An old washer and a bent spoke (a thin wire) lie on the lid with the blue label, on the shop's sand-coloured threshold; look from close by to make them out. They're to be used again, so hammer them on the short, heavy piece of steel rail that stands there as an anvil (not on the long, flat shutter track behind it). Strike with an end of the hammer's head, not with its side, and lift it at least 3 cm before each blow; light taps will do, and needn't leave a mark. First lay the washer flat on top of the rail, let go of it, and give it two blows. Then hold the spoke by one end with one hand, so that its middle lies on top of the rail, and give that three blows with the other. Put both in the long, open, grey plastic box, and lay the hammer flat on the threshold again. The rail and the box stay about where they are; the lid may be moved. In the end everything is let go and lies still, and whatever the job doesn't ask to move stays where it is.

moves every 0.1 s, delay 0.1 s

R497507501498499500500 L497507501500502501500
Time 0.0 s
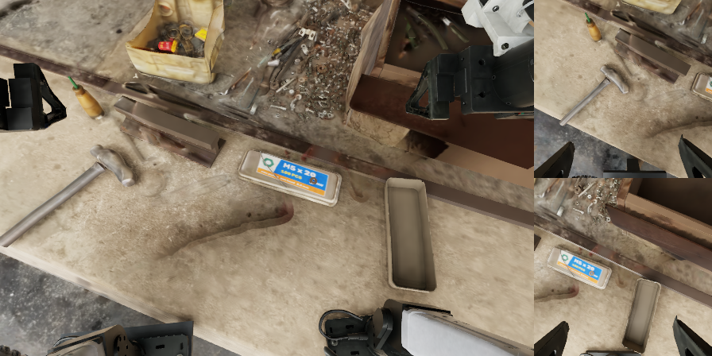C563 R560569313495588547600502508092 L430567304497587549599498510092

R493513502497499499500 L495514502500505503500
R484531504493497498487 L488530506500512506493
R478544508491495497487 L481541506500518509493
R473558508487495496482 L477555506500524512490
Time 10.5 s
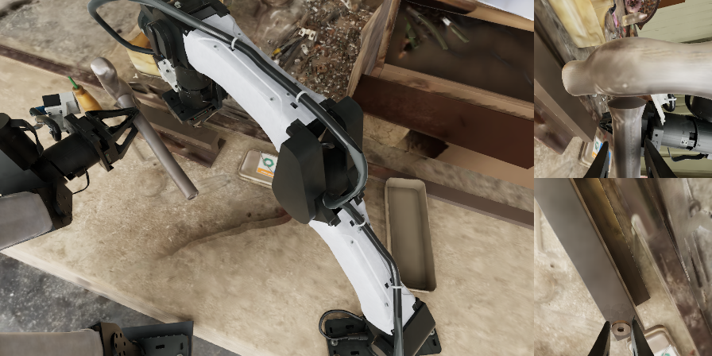C563 R467618343484597519575500566017 L444601333560511579519402499029

R491522496496500497490 L499502501
R493532496495500496490 L499502501
R495532499496500496490
R497530500497501497490
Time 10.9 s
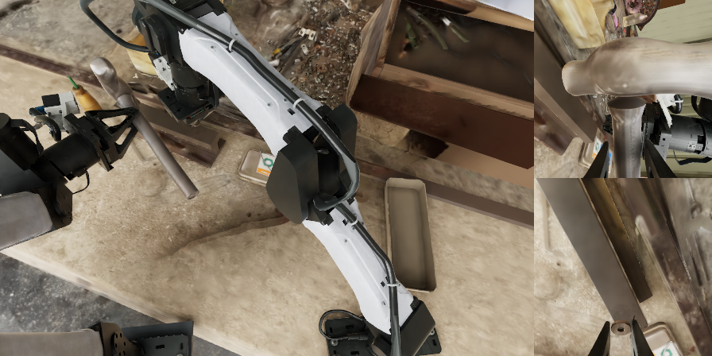C563 R466617342484597518574500567017 L444601333560511580520402499029

R499532500496501497490
R501529497496501496490
R500519498497501498490
R500514498498501498490
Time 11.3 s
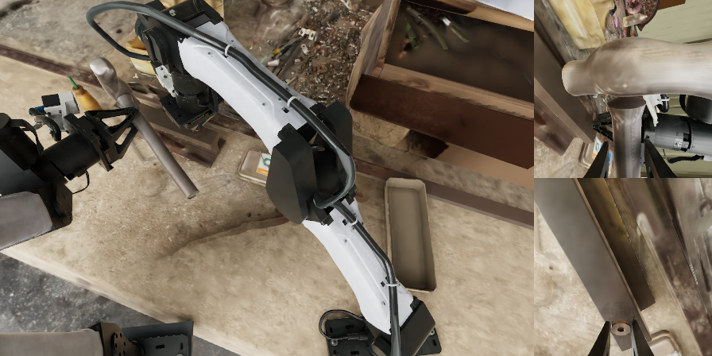C563 R465622342485597517574500567017 L444601333559511580520402499029

R499511499
R499511499
R499510499498501499518
R500510499498500499518
R500510499498500499514
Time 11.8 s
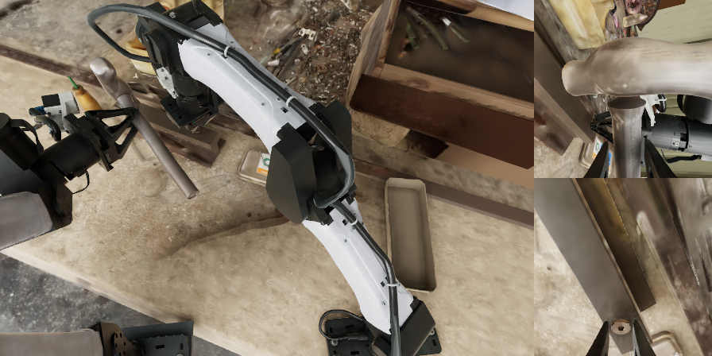C563 R465623342485597517575500566026 L444601333559511580520402499029

R500510499
R500510498
R500509499
R500508499
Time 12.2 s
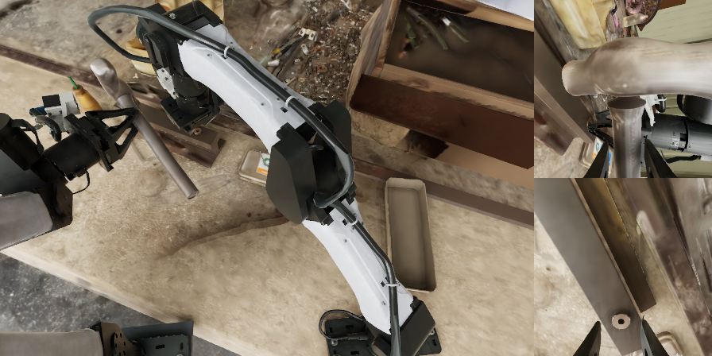C563 R465624342486598517575500566033 L444601333559511580519402499029

R499504499
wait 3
R500492500502500501500
R499484500503500502500
R500469500505500505500
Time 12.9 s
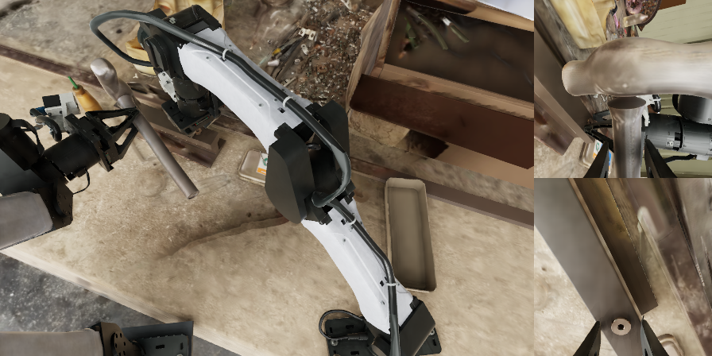C563 R465625342486598516575500566033 L444601333559511580519402499029

R500454500508499508500
R507451497512494514500
R515449496515489519500
R529457487516480523500 L508500498500502499490
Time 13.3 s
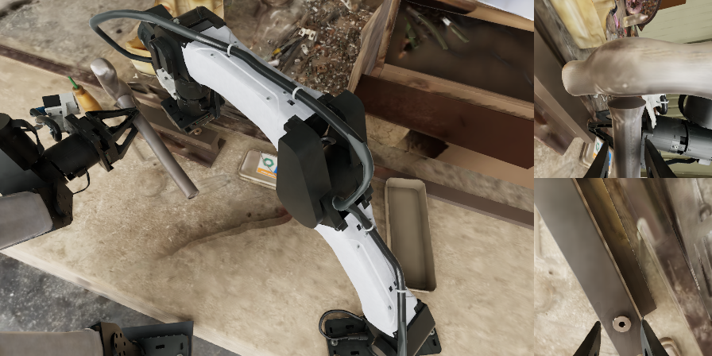C563 R465622342479595522574500568033 L444601333559511580519402499029

R538469487517475526500 L516499496500504500490
R544488482517470526500 L538500490499510499490
R542499477517467526500 L556501484499516499490
R535505474516467524500 L564501479499518499490
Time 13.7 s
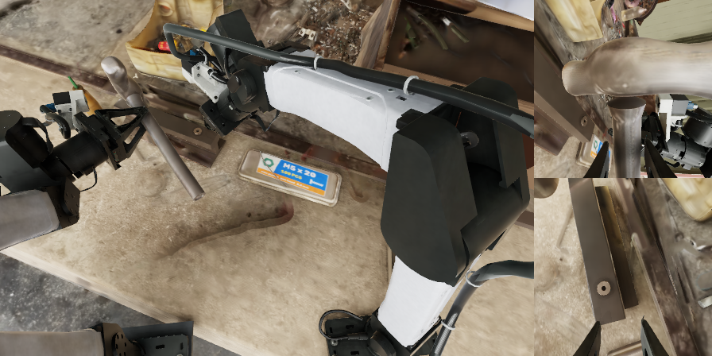C563 R477617341449579534559504581033 L450601333564511576520402497029

R528504474515469523500 L562502476499518499490
R516495477513474519500 L545501477499513499490
R509488481510479515500 L530499481499509499490
R501479488509485511500 L515498485500504500490
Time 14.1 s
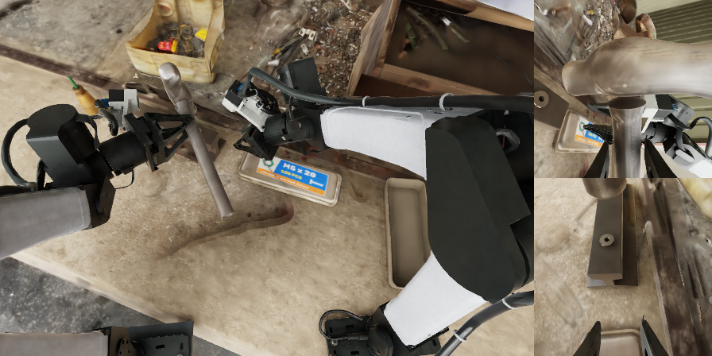C563 R489626335426563525536505593033 L471602329578511561518402494029

R498477493508490508500 L506498488
R498478496507494506500 L502499489
R500480498506496504500 L501500489
R501481499505497504500 L501500489
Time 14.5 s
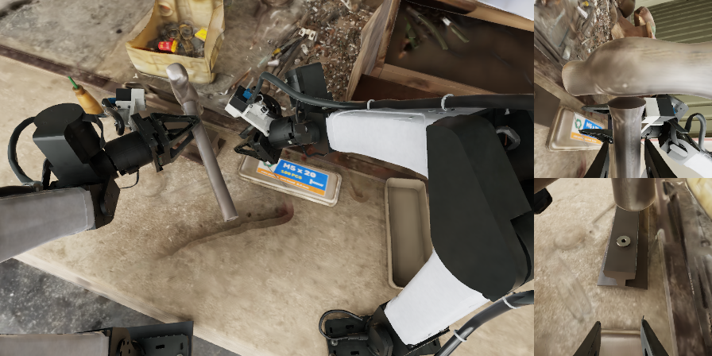C563 R488625334422559522530505595033 L472601329579511560519402493029

R501481499505498503500 L501500489
R501484499504498503500 L501500492
R500491499503499502500 L501501495
R501498500 L501502497
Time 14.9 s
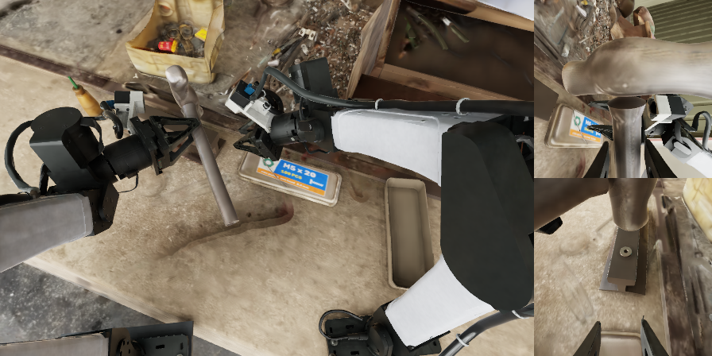C563 R488620334420556523528501596033 L472601327579511561519402493029

L501502498
hold
hold
hold
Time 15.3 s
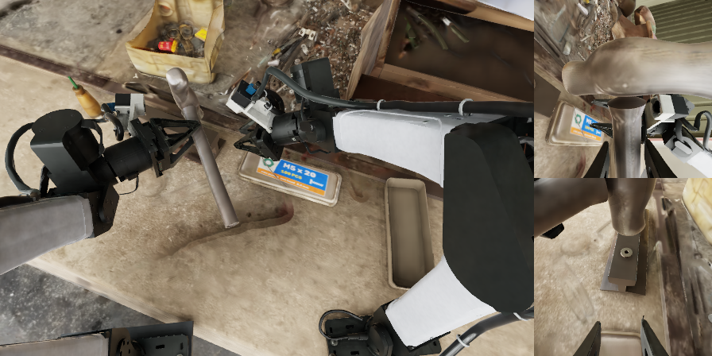C563 R488620334420555522528501596033 L472601326579511561519402494029

L499528503490500498490
L499557506479500497490
L499525504490500498490
L500478500506500501490
L501456500515501502490
L502465500512502501490
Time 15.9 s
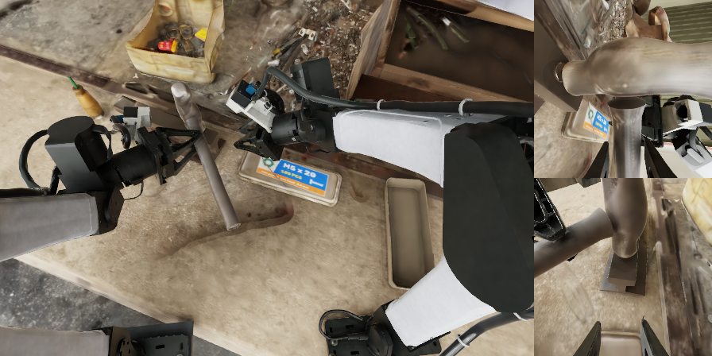C563 R488620334420555523528501596033 L472606327578515561518402502029

L501517503495502498490
L500559507481502497490
L500527505491501498490
L501477500507501501490
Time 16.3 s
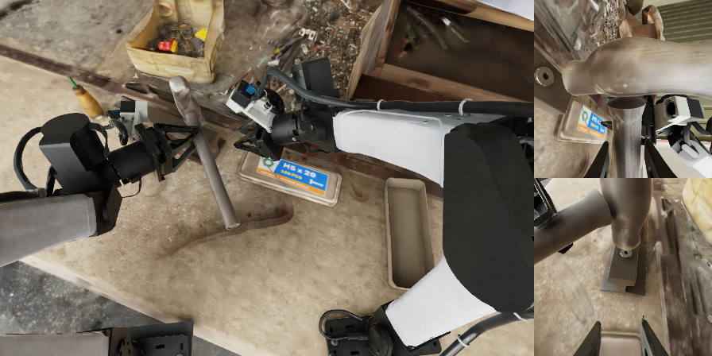C563 R488620334420555523528501596033 L472609327579516560517402504029

L501456500515501501490
L502465500512502501490
L502487501504502500490
L501499503
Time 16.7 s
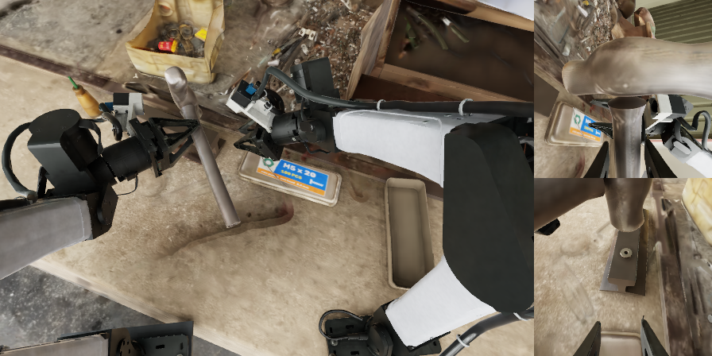C563 R488620334420555523528501596033 L472600326578511561519402494029

L500498503
L500497504
L501497504
L501497503
L500497504
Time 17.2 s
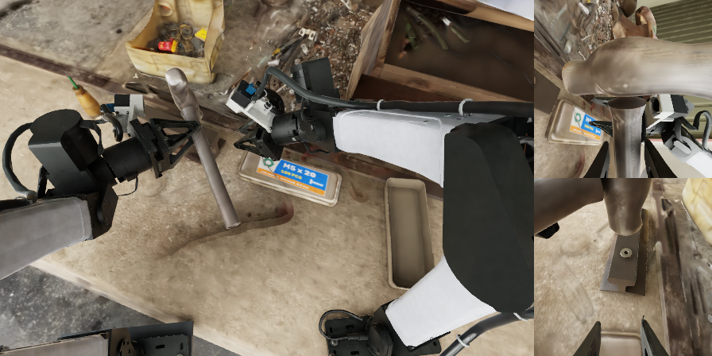C563 R488620334420555523528501596033 L472601326578512561519402495029

L500499504
L500501502
L500503501
L500502500
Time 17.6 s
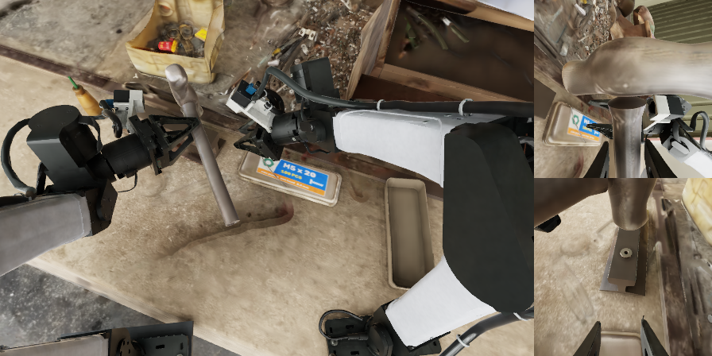C563 R488620334420555523528501596033 L472600327579511560519402494029

L500502500
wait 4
L499532502489500498490
L499565504479500497490
L500527501491500499490
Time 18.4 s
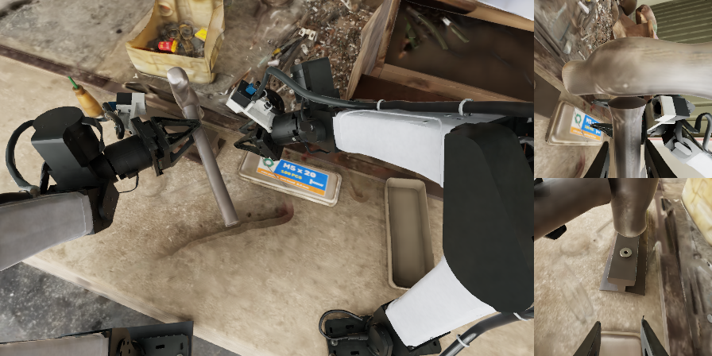C563 R488620334420555523528501596033 L472605328579514559518402499029

L500469495510499501490
L499454495514498501490
L500461494512499501490
L501483494505500501490
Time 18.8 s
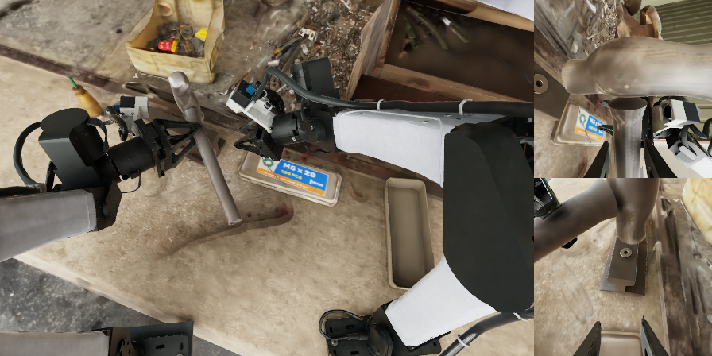C563 R488620334420555523528501596033 L472603328579512560518402497029

L501496496
L500495496
L500493497
L500493497
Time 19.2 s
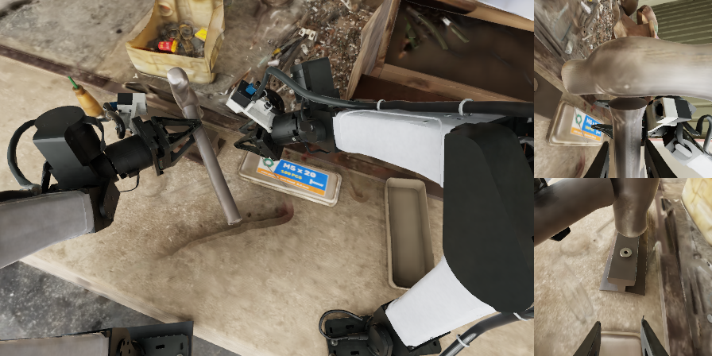C563 R488620334420555523528501596033 L472602328579512560518402496029

L500495497
L500499498
L500503498
L500504499
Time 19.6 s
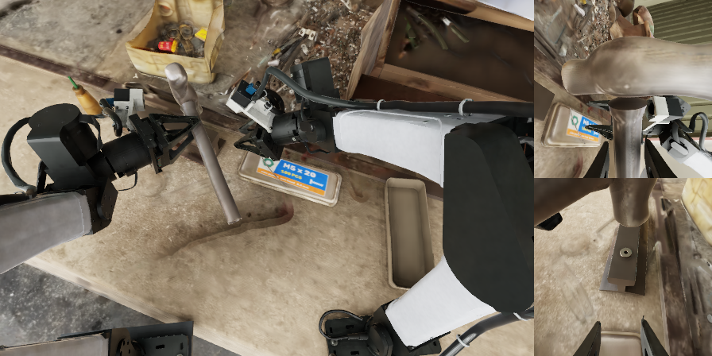C563 R488620334420555523528501596033 L472599327579511560518402494029

L500504499
L500503499
L492504500500498500490
L484505501500495500490
R497500501498502497500 L462506504500489500490
R493500502496504495500 L443506507500483500490
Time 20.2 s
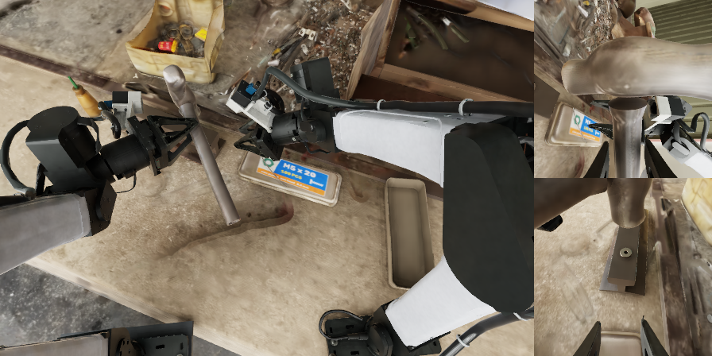C563 R488620334420555523528501596033 L470600327578511562518402495029

R484498506492510488500 L436506508501481500490
R473493512491515484500 L440506507501482500490
R464491518489521478500 L457507505500488500490
R464497520486527474500 L470510503498491499490
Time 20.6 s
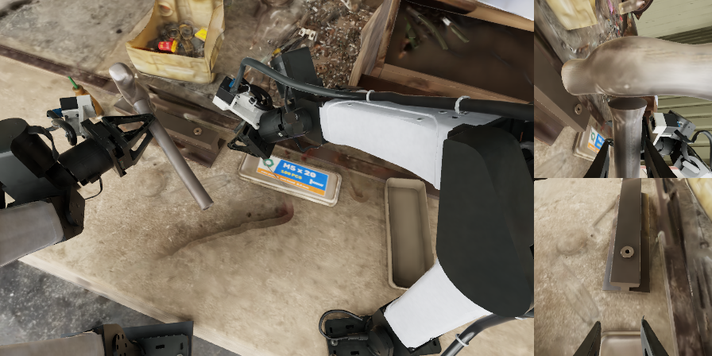C563 R482619333433571522537507593033 L449600329562510578520402496029

R465499523486530472500 L484511502497496499490
R467498526488531471500 L491511502497498499490
R472498525491529475500 L494511502497499499490
R475498524495526479500 L495511502497499498490
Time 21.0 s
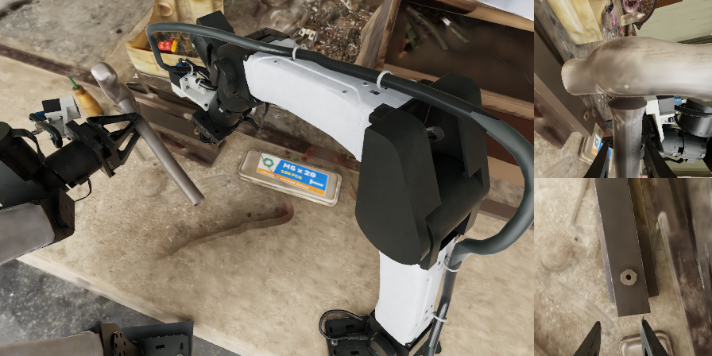C563 R472619336462591518558508581033 L446600329560510580521402496029

R483499519498520486500 L495511502497499498490
R486499516501515491500 L495511502497499498490
R492499509501510495500 L495508502497499498490
R494500506502506498500 L497503501
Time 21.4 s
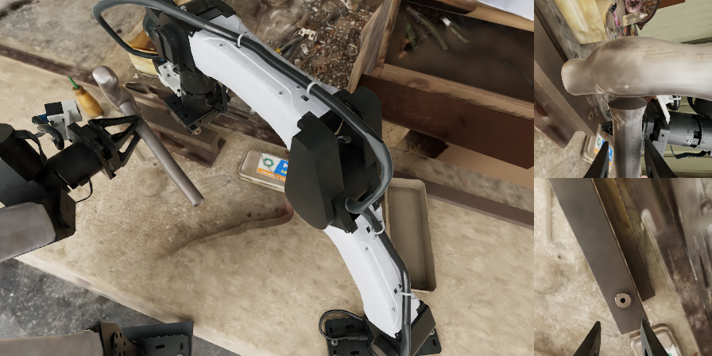C563 R467619340481597517572502569033 L445602330559511580520402499029

R495501502502503499500
R495502500
R495502499
R495502499
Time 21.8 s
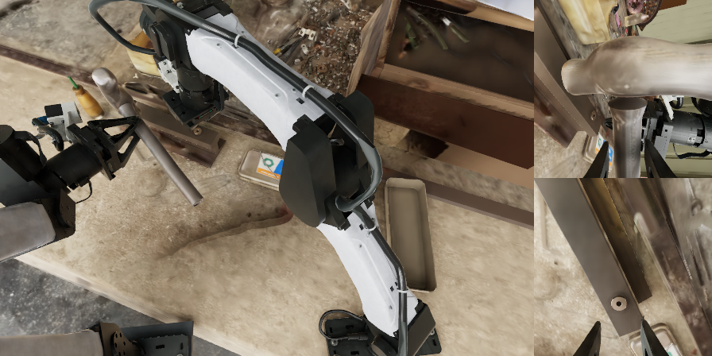C563 R467618342482597519575501567033 L445603330559511580519402500029

R495502499
R496502500
R498502501
R499501502
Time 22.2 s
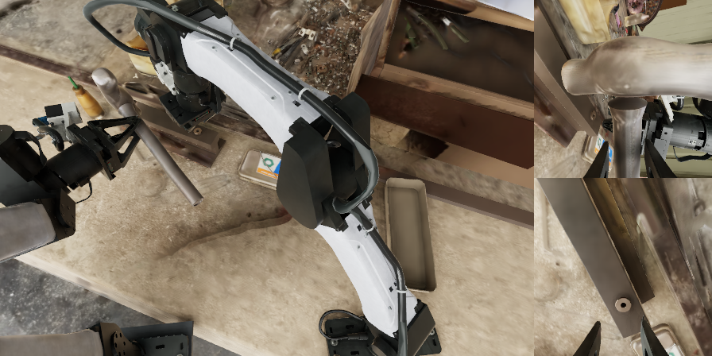C563 R466619341483597519575500566033 L445603330559511580519402500029

hold
hold
hold
hold
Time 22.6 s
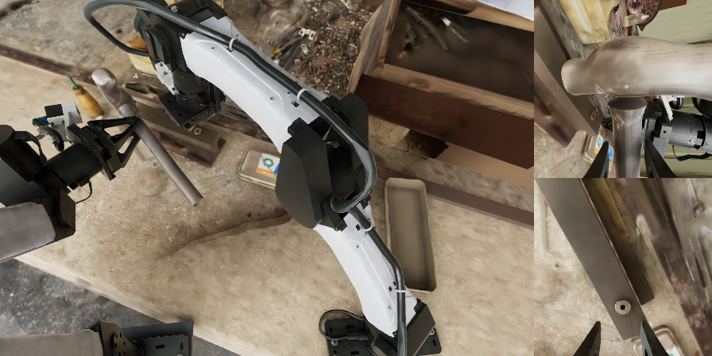C563 R466619341483597520575500566033 L445603330559511580519402500029

R499506501498500498500
R499510503497500497500
R499515502496500496500
R500514501496500497500
R500510501
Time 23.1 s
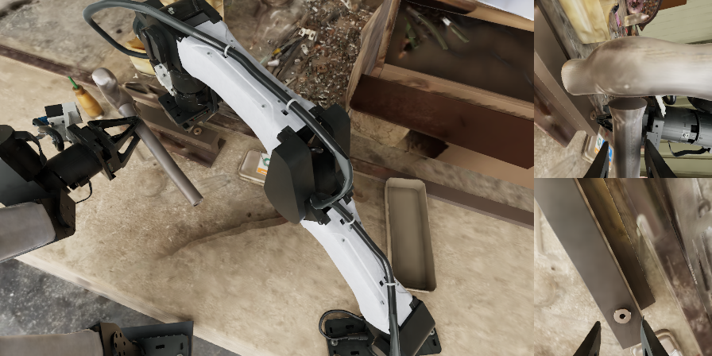C563 R465622342485597517575500566033 L445603330559511580519402500029

R501507500
R502506499
R504508496
R505504494
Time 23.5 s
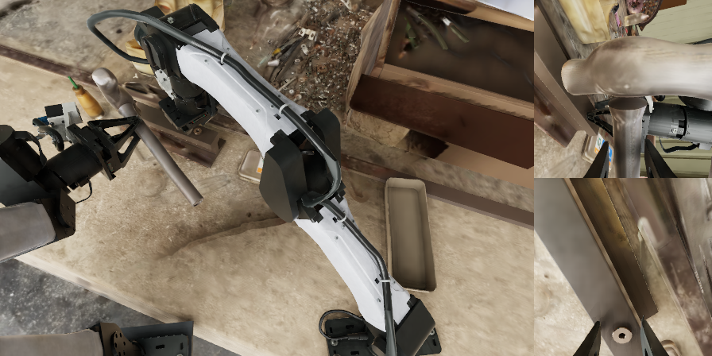C563 R464625344485597517575500566033 L445603330559511580519402500029

R505504494498500498500
R505504494497500498500
R505504494497500498500
R505504495498500498500
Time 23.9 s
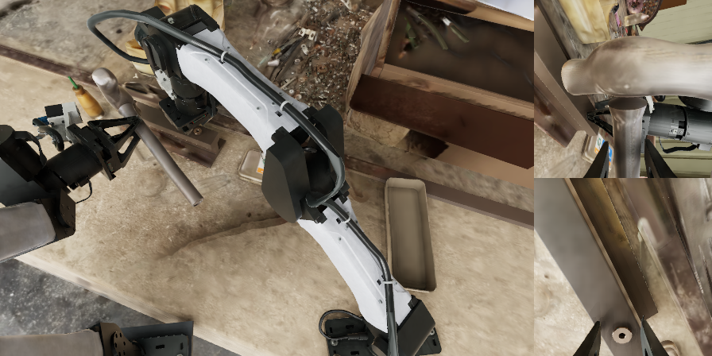C563 R464625344485597518575500566033 L445603330559511580519402500029

R505504495497500498500
R505504494497500498500
R505504495498500498500
R505504495498500498500
R504503496498500498467
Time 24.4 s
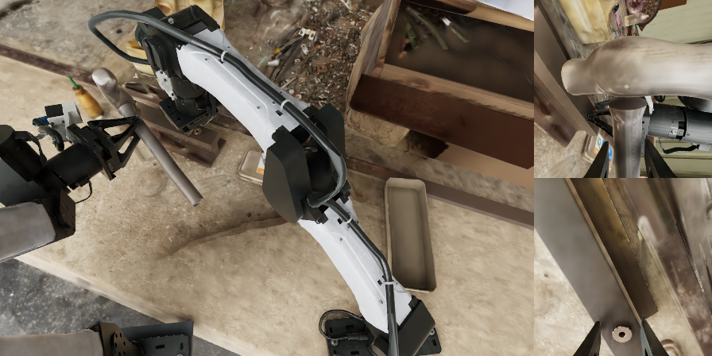C563 R464625343485597517575500566033 L445603330559511580519402500029

R503503497498500499467
R504503501500500498485
R504503501499500498484
R504503500499500498484
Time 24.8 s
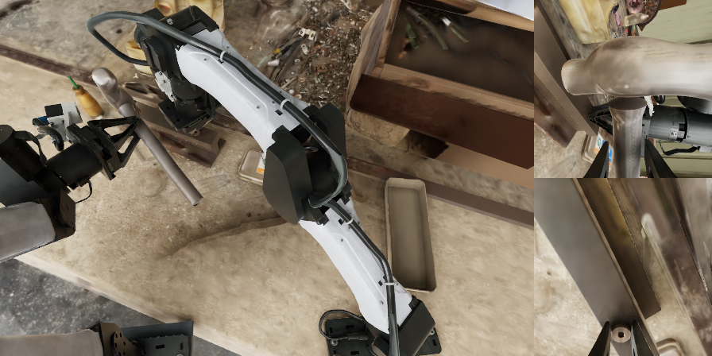C563 R464625342485598516575500566016 L445603330559511580519402500029

R502502502
R499502503
R499503503
R498503502
R498502502
R499502502
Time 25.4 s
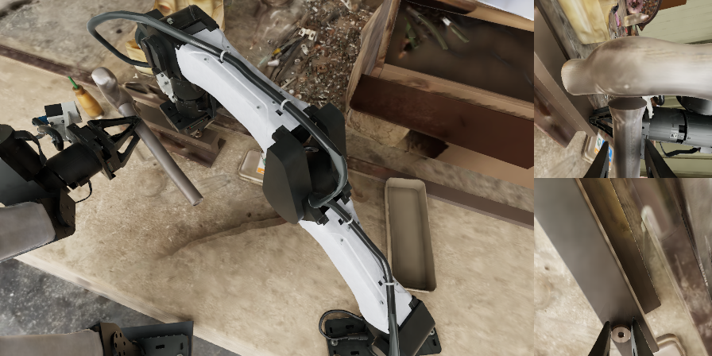C563 R465625341487598515575500566016 L445603330559511580519402500029

R499502502
R499503502
R499502502
R499495502502500501490
R499487502503500502490
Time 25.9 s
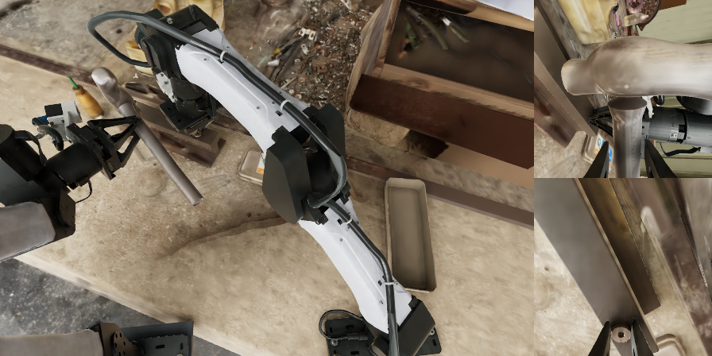C563 R465625342487598515575500566016 L445603330559511580519402500029

R500473501505500504490
R502459500506500506490
R513453493506503507490
R522446488506505507490
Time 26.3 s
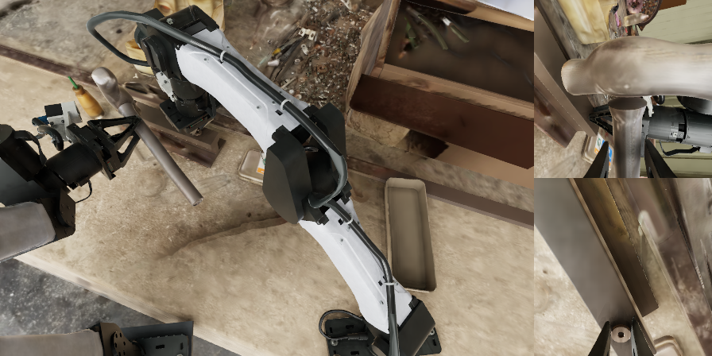C563 R465625342486598517575499566016 L445603330559511580519402500029

R540445480505510506490
R551449479505514506490
R562461474503517504490
R565471472502518504490
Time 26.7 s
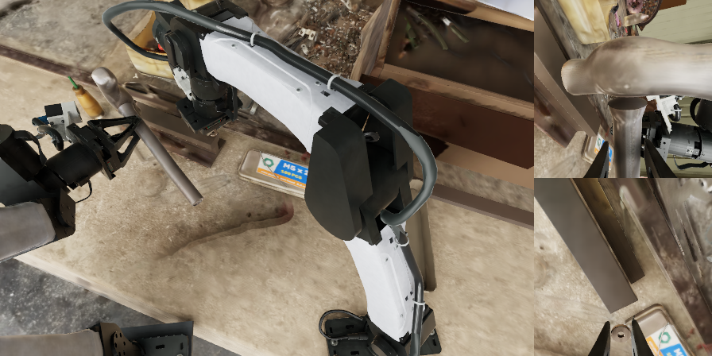C563 R477618337487597520580498560016 L445603330559511580519402500029

R569479468501520503490
R572482466501521503490
R574483466502521503490
R574484466503521503490
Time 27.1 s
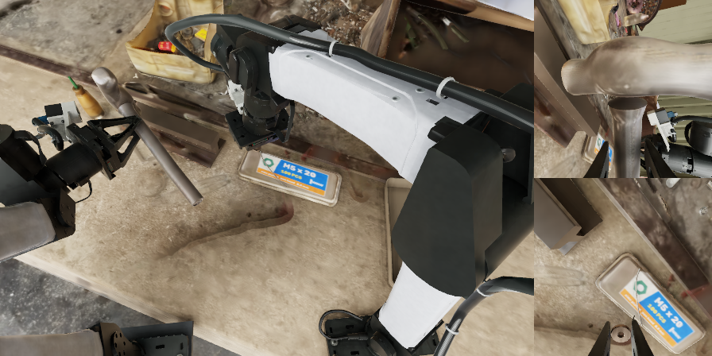C563 R501617327493598520590498543016 L445603330559511580519402500029

R571486467504519503490
R569489467504518503490
R567492468504517503490
R567494467505517503490
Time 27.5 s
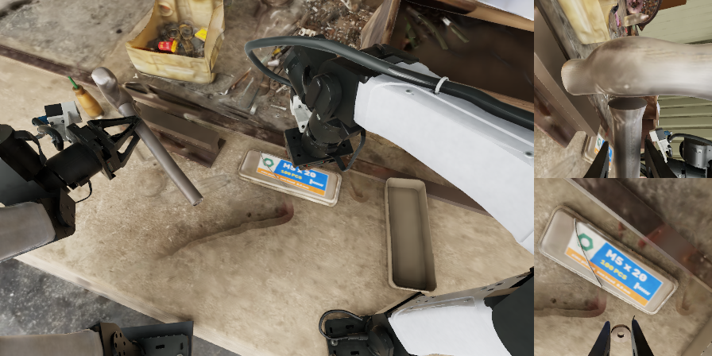C563 R526617317498598520597497523016 L445603330559511580519402500029

R567495467505516503490
R567496465505514503490
R566497465505513503490
R563499464505511503490
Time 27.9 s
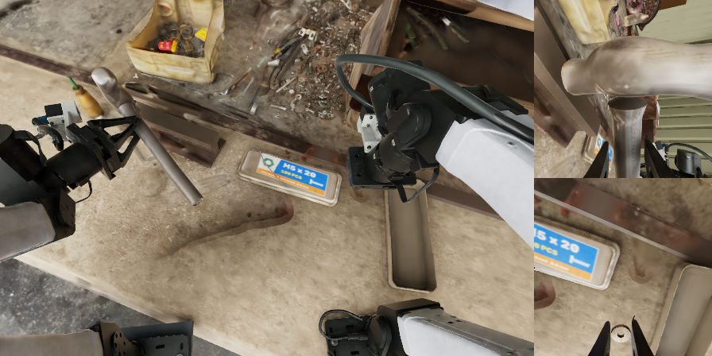C563 R552618307504597522600496499016 L445603330559511580519402500029

R552500468505508503490
R542501471504504503490
R525500480504500503490
R513498486504498503490
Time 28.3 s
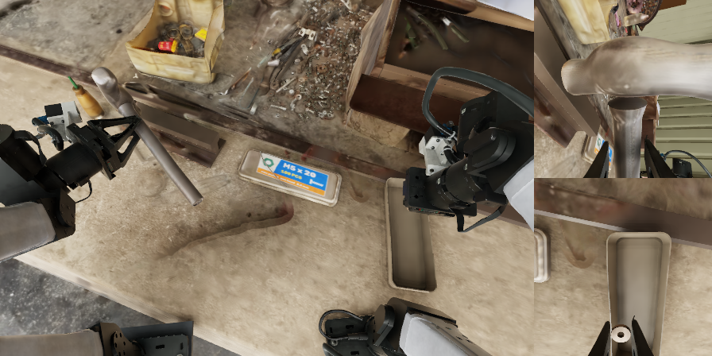C563 R575619297508597521598496482016 L445603330559511580519402500029

R501496492505496503490
R496496495505497503490
R492496497505497503490
R492496497505498503490
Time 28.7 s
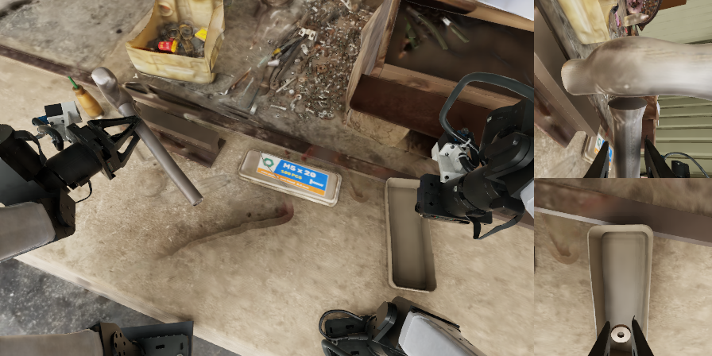C563 R577619296507597522599497483016 L445603330559511580519402500029

R492495497505499502490
R493495497505499502490
R494495499504499502490
R496498499
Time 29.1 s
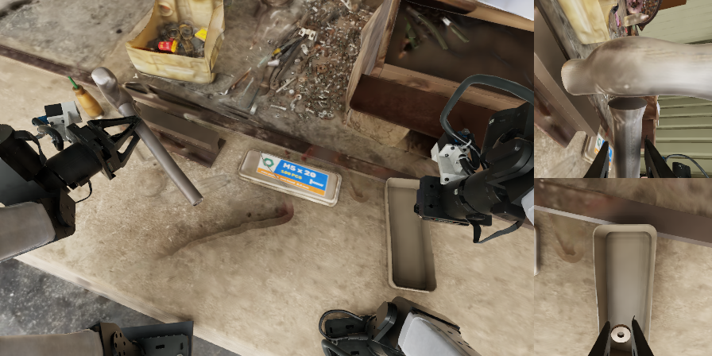C563 R576619295506597525599498484016 L445603330559511580519402500029

R497500499
hold
hold
hold
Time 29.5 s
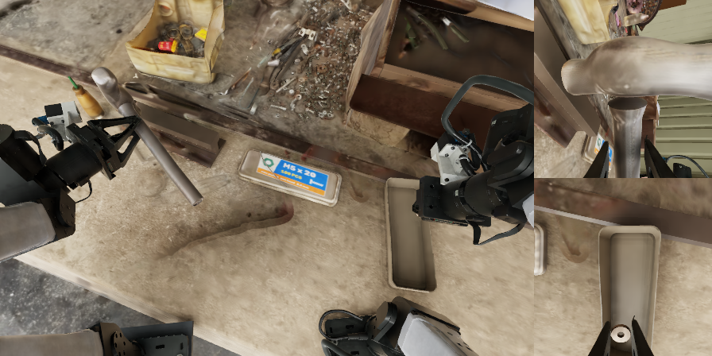C563 R575618295504596526599500485016 L445603330559511580519402500029

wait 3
R503505503
R504510507
R508523515
R510534519499499500490
R507541513
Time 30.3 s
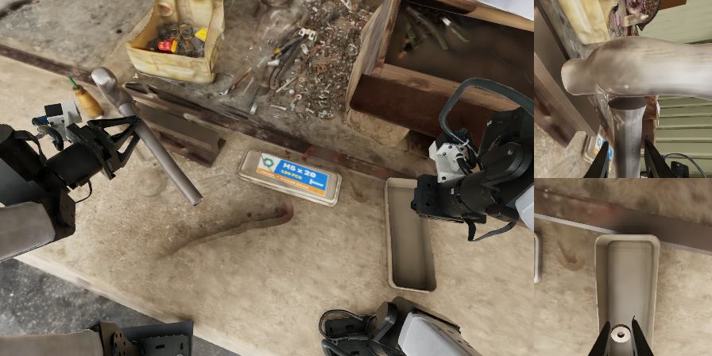C563 R576622299505596528599499485016 L445603330559511580519402500029

R504542505
R502533501
R501524499
R501513501
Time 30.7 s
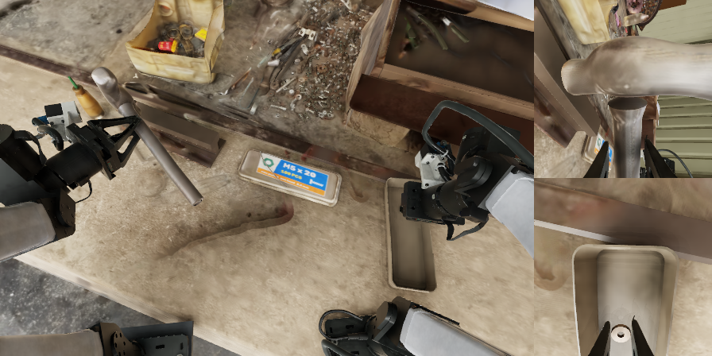C563 R578635301504596526599500486016 L445603330559511580519402500029

R501507501
R501504502500500500514
R501504502500500500510
R501503502500500500507
